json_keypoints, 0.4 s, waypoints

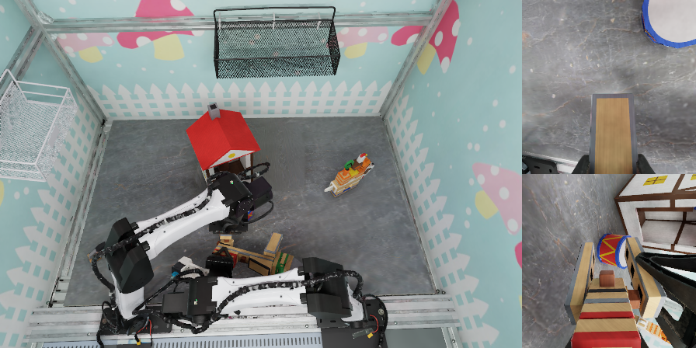R 135 53 153, 80 -8 -60, 59 -11 80, 31. L 217 52 143, 9 20 -98, 3 -98 -20, 31. Camera -105 -27 986, 51 -3 -86, -3 -100 2
{"right": {"points": [39.5, 61.7, 224.3, 120.3, 55.4, 132.2, 150.4, 49.9, 173.2]}, "left": {"points": [205.9, 27.8, 260.0, 217.6, 26.8, 137.9, 216.2, 76.7, 148.0]}}

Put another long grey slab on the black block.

{"right": {"points": [36.3, 64.7, 204.6, 125.8, 50.2, 125.4, 137.8, 50.5, 141.4]}, "left": {"points": [208.0, 34.9, 262.3, 225.8, 36.2, 143.2, 224.0, 56.0, 144.8]}}
